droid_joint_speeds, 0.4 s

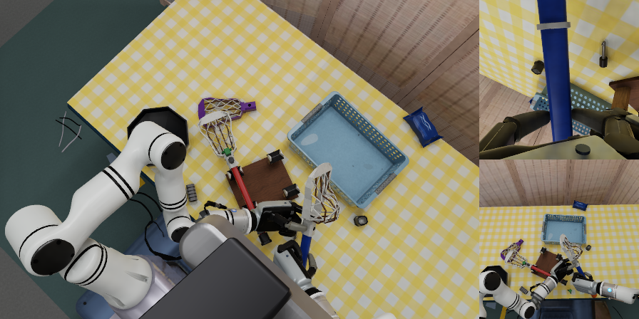R joints 88 -68 -53 -116 -89 77 -81, 309 -146 158, 71 -13 -69, -20 90 -38, 21, tips -10 79 127, -9 124 134, -15 89 80, -33 88 75, -52 93 72. L joints -87 -102 0 -103 26 71 271, 359 -106 204, 23 -84 50, 71 -21 -67, 24, tips -7 77 128, -5 125 136, 5 90 80, 22 91 75, 41 97 72. Camera 210 -18 1110, 17 16 -97, 67 -74 0

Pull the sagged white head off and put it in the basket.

[0.00, 0.00, -0.01, 0.00, 0.00, 0.01, 0.00, 1.00, 0.000, 0.000, 0.000, 0.000, 0.000, 0.000, 0.000, 0.000, 0.000, 0.000, 0.000, 0.000, 0.000, 0.000, 0.000, -0.01, 0.18, 0.04, -0.04, 0.05, -0.13, -0.02, 1.00, 0.000, 0.000, 0.000, 0.000, 0.000, 0.000, 0.000, 0.000, 0.000, 0.000, 0.000, 0.000, 0.000, 0.000, 0.000]
